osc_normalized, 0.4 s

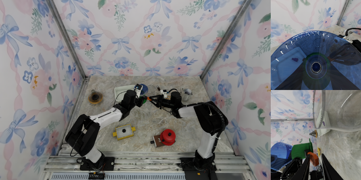R 404 -39 119, 43 88 -20, -10 -17 -98, 30. L 397 46 179, 79 -46 -41, -50 -86 -1, 58. Camera -120 83 879, 63 0 -78, 0 -100 1

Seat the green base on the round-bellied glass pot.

[-0.004, 0.000, 0.125, 0.000, 0.000, 0.000, 0.34, -0.003, 0.004, -0.003, -0.001, 0.009, -0.006, 0.62]
